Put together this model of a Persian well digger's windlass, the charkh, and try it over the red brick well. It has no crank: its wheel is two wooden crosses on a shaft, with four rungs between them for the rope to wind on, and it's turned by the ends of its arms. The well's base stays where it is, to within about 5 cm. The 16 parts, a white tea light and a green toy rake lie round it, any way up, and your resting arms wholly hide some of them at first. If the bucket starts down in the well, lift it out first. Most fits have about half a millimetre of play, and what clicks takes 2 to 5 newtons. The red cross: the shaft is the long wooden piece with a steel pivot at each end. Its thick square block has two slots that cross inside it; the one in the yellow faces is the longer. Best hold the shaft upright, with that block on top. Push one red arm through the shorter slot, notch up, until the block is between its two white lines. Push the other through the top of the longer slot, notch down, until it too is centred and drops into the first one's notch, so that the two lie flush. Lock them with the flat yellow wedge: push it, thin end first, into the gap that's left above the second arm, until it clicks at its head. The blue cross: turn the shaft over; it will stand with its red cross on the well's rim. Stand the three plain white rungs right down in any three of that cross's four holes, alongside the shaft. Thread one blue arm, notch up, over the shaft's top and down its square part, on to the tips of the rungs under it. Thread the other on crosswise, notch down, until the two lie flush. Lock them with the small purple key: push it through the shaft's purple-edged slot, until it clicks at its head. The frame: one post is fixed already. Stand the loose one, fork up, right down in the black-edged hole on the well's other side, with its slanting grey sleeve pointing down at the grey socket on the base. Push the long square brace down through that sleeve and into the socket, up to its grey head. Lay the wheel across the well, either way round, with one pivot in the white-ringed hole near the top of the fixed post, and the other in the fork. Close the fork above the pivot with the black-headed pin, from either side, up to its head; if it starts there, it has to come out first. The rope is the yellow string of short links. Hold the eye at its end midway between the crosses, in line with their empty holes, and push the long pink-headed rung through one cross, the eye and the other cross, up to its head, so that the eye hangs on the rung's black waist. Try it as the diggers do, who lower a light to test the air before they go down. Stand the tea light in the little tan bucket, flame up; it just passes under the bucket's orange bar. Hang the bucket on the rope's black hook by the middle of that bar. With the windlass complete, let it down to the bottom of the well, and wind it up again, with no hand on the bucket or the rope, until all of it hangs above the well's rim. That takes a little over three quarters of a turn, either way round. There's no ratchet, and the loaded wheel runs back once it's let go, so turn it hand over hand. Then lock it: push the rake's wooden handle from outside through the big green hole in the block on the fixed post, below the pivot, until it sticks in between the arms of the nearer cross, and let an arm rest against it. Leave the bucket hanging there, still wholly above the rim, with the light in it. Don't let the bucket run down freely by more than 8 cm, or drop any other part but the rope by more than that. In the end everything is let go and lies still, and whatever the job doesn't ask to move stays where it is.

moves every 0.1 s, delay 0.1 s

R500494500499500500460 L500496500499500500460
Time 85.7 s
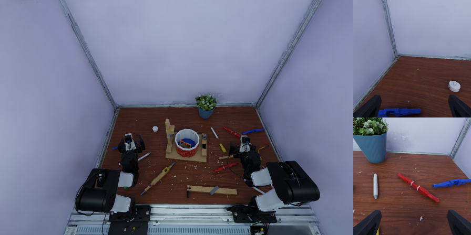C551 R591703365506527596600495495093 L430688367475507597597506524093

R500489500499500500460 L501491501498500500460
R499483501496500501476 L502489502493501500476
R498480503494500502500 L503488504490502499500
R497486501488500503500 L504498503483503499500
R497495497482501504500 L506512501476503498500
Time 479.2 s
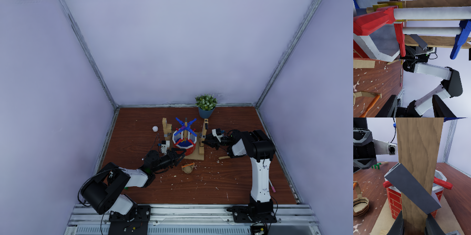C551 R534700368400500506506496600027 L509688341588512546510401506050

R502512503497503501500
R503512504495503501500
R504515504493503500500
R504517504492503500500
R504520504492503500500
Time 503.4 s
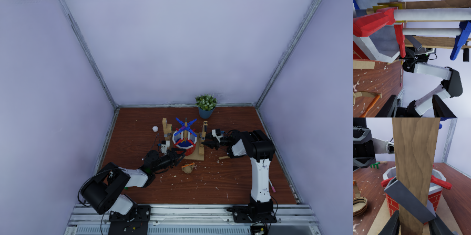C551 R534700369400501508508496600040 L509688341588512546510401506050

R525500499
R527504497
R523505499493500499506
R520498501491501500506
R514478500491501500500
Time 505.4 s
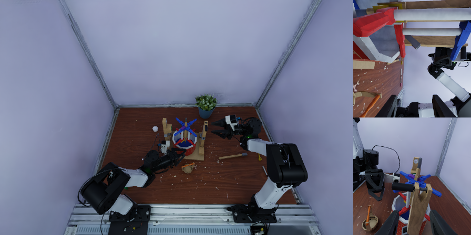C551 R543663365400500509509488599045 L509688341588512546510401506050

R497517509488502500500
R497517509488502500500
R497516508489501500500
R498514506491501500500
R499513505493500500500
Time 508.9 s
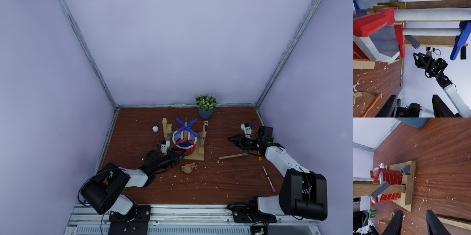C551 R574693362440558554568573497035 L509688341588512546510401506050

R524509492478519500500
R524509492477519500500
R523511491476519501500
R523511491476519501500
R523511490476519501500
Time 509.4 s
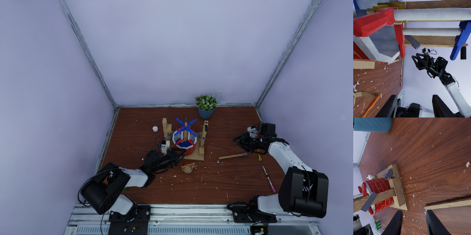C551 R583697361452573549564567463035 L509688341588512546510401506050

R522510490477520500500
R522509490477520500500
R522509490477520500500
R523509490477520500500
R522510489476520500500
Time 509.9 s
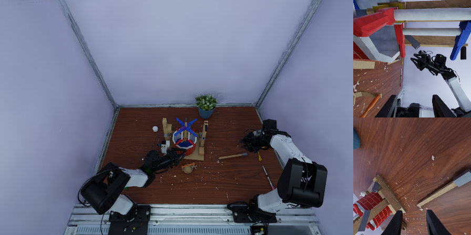C551 R591700359463586536553551432035 L509688341588512546510401506050

R521511488476520500500
R520512488477520499500
R519512488478520499500
R518513488478519499500
R518514488478519499500
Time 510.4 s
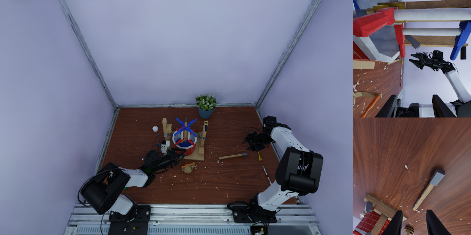C551 R599705358471594519536529411035 L509688341588512546510401506050

R516516488480517498500
R513515487482515498500
R510512488485512499500
R508507490490509499500
R505506491493507500500
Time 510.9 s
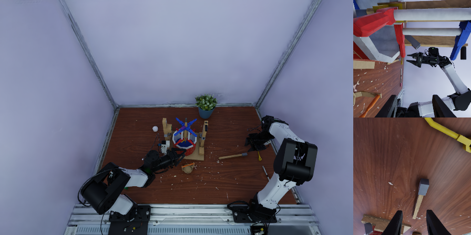C551 R603711357476597505520510403035 L509688341588512546510401506050

R503506491494505500500
R502508491494504501500
R502510490493504501500
R502511490494504501500
R501508491495503501500
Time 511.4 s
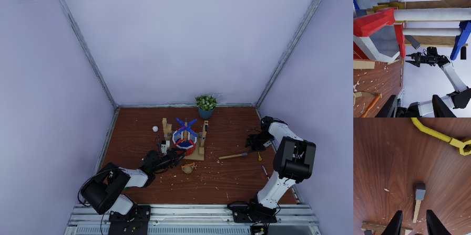C551 R604713356477597501516505401035 L509688341588512546510401506050

R501506492496503501500
R501505492496502501500
R501505492496502501500
R501504492497502501500
R501503492497502501500
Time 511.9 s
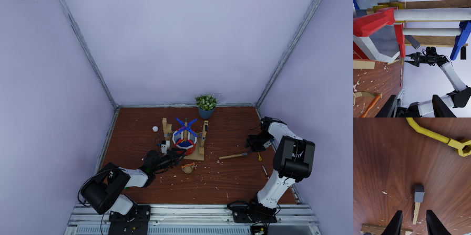C551 R604714356477597500515504401035 L509688341588512546510401506050

R500503493497502501500
R500502494
R499501495
R499501496
R499500497
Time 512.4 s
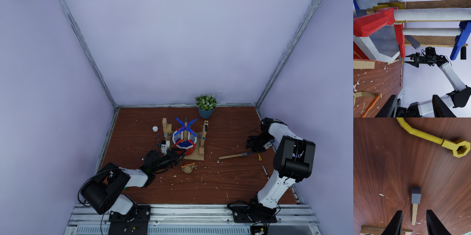C551 R605715354476597499513502401035 L509688341588512546510401506050

hold
hold
hold
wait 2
R499508502
R499514504501500500500
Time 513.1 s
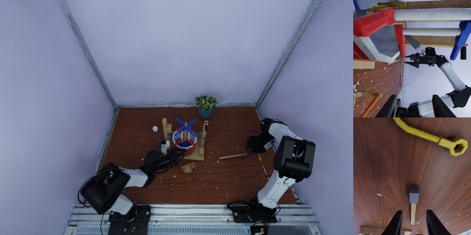C551 R605715353476597498513501401035 L509688341588512546510401506050

R499517505
R500516507503500499500
R500513509504500499500
R500511509504500499500
R500508509504499499500
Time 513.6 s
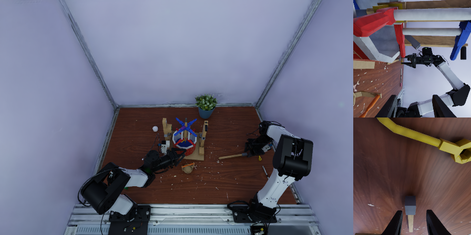C551 R604721352475597496512499401035 L509688341588512546510401506050

R500508507503499500500
R499508506
R498509504
R497508504502499500500
R498505506
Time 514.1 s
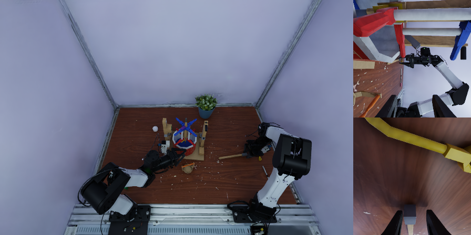C551 R604724352475597496512499401035 L509688341588512546510401506050

R499503507
R499502507
R499501506
R499501506
R499501506
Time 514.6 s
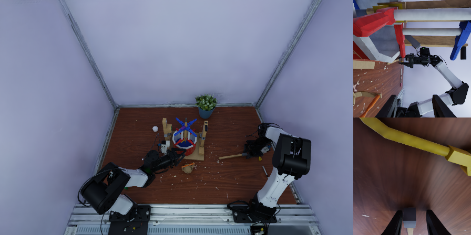C551 R604725352476597496512499401035 L509688341588512546510401506050

R499501505
R499500504
R499500503
hold
hold
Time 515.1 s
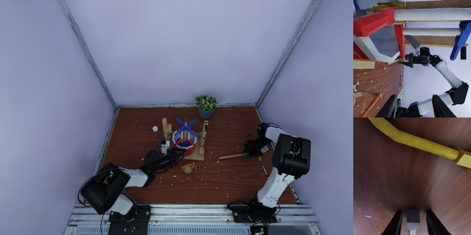C551 R604725353476597498513501401035 L509688341588512546510401506050

hold
hold
R500499500500500500464
R500499500500500500464
R500499500500500500486
R500499500500500500486
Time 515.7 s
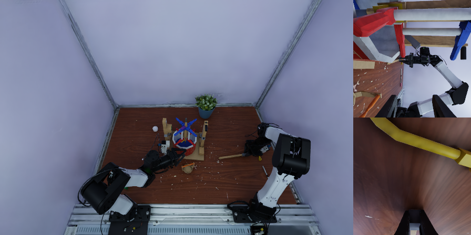C551 R604725353476597498513501401015 L509688341588512546510401506050

R500499500500500500486
R499489499
R499479497499500500490
R499471499
R500466502501500499490
R500472501
R500480498
R500487496
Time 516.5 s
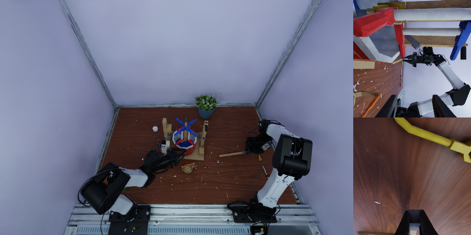C551 R604719354476597497513501401015 L509688341588512546510401506050

R500489497
R500489499
R500490499
R501491500
R501493501
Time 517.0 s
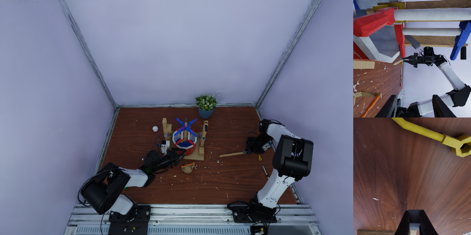C551 R604717353476597497513500401015 L509688341588512546510401506050

R501497501
hold
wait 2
R498491501503497499490
R496481502505494497490
R492475504510488495490
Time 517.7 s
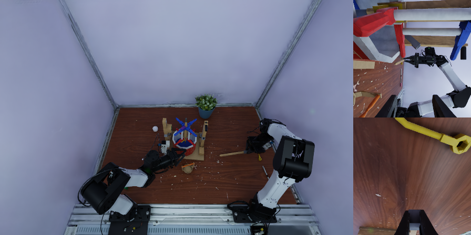C551 R604715354476597498513502401015 L509688341588512546510401506050

R488474505513483493490
R485479504515480492490
R485486503515478492490
R485490503515478492490
R485491506515477492490
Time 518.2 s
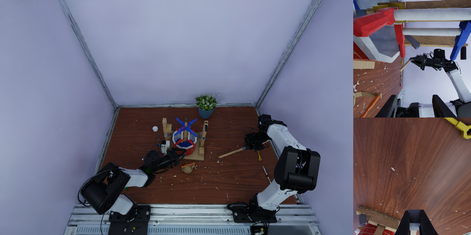C551 R597704354482598511532516407015 L509688341588512546510401506050

R485490508517477492490
R485489509517476492490
R484489508518476492490
R484489509518476492490
R483489509518476492490
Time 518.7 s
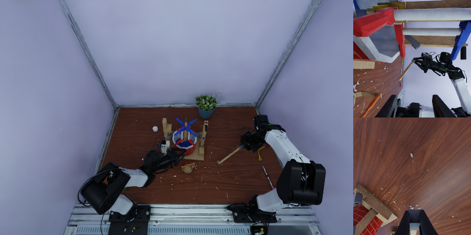C551 R590698354485596525557529423015 L509688341588512546510401506050

R483487510518476492490
R482487510519476492490
R481486510519476492490
R481486510519476493490
R481485510519476493490
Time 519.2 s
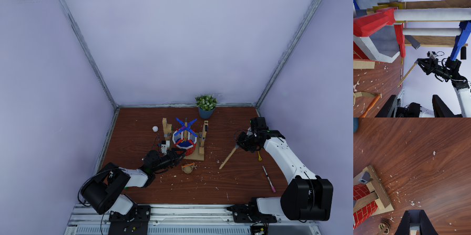C551 R582691354483591539578536449015 L509688341588512546510401506050

R480485509519475493490
R478484509519475494490
R476483508520474494490
R475483508520474495490
R474482506520474495490
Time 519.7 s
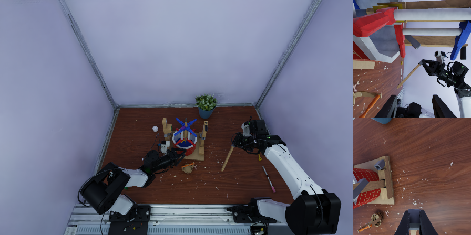C551 R576685354477584550591537479015 L509688341588512546510401506050

R474481507521474495490
R473480506521474495490
R473480505521474496490
R480485506517481497490
R487491508512487498490
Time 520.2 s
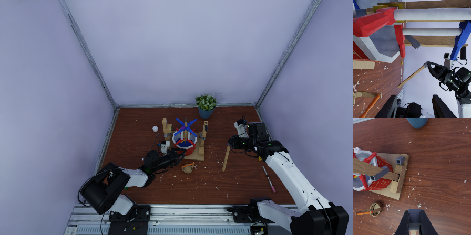C551 R567678352467575557594532512015 L509688341588512546510401506050

R492496509508492499490
R493498509506494500490
R493498509506496501490
R494498509506496501490
R495499509505497501490
